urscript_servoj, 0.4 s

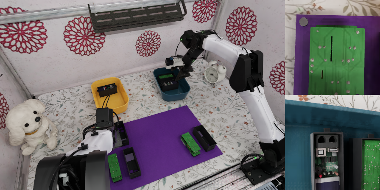R joints 7 142 141 -70 -22 -77, 535 -184 110, 26 39 -89, 97 -9 24, 68. L joints -15 81 39 -19 -6 -11, 305 248 32, 47 0 -88, -2 -100 0, 35. Camera -80 239 651, 67 -25 -69, -36 -93 0
servoj([0.1195, 2.4830, 2.4633, -1.2179, -0.3779, -1.3519]) # right
rq_move(67) # right
servoj([-0.2542, 1.4190, 0.6822, -0.3285, -0.1098, -0.2003]) # left
rq_move(159) # left

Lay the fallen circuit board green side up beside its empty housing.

servoj([0.1195, 2.5091, 2.4831, -1.2585, -0.3809, -1.3493]) # right
rq_move(66) # right
servoj([-0.2718, 1.4274, 0.6957, -0.3509, -0.1132, -0.2177]) # left
rq_move(120) # left
